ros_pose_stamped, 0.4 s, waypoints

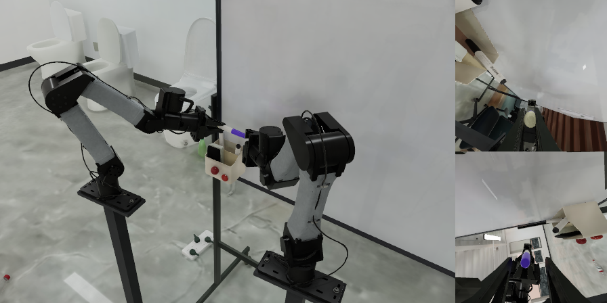R 284 -21 1108, 68 72 -13, -20 0 -98, 52. L 300 83 1117, 69 -67 -27, 30 -8 95, 15. Camera -575 -426 1695, 73 40 -56, 49 -87 1
right_pose: {position: {x: 0.2836, y: -0.0208, z: 1.1080}, orientation: {x: -0.678, y: 0.328, z: -0.198, w: 0.628}}
right_gripper: {position: 0.0520}
left_pose: {position: {x: 0.2997, y: 0.0828, z: 1.1166}, orientation: {x: 0.709, y: 0.364, z: 0.192, w: 0.573}}
left_gripper: {position: 0.0154}

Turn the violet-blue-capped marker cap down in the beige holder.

right_pose: {position: {x: 0.2581, y: -0.0488, z: 1.1160}, orientation: {x: -0.674, y: 0.329, z: -0.198, w: 0.631}}
right_gripper: {position: 0.0523}
left_pose: {position: {x: 0.2990, y: 0.0801, z: 1.1166}, orientation: {x: 0.736, y: 0.321, z: 0.220, w: 0.553}}
left_gripper: {position: 0.0000}
